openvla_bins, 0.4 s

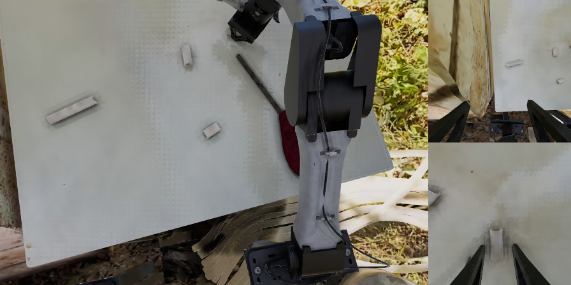R 63 -266 742, -30 8 95, 55 -80 24, 45. L -388 -16 371, -10 -23 97, 98 -21 6, 92. Camera 669, -2 -27 -96

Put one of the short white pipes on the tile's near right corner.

128 128 128 127 128 128 123 128 128 128 128 128 128 255
